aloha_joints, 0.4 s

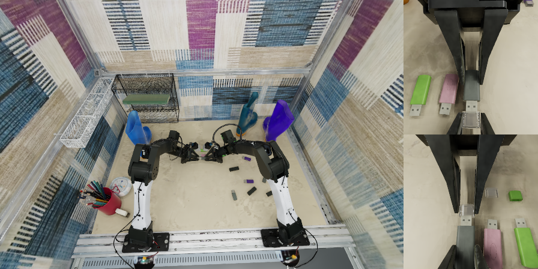R joints 24 134 89 -14 -49 -51, 419 19 22, 0 83 -56, 100 -1 -2, 18. L joints -12 130 86 -28 54 70, 420 77 30, 0 -83 -56, -100 1 0, 17. Camera -120 53 896, 64 -1 -77, -3 -100 -1
[-0.214, 2.264, 1.492, -0.493, 0.937, 1.223, 0.18, 0.411, 2.332, 1.557, -0.246, -0.857, -0.896, 0.19]

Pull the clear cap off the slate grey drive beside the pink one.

[-0.141, 2.293, 1.486, -0.553, 0.975, 1.324, 0.02, 0.398, 2.353, 1.544, -0.226, -0.875, -0.909, 0.11]
